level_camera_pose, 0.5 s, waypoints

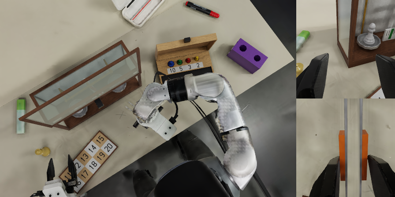R 4 897 93, 6 100 -6, -62 -1 -79, 25. L -247 821 -30, -21 21 95, 98 -1 21, 46. Camera 952, 0 98 18, 100 0 0
R501724273506600494438499421025 L438705242479521595598499521046

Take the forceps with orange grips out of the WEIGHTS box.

R497727273508600498473500404023
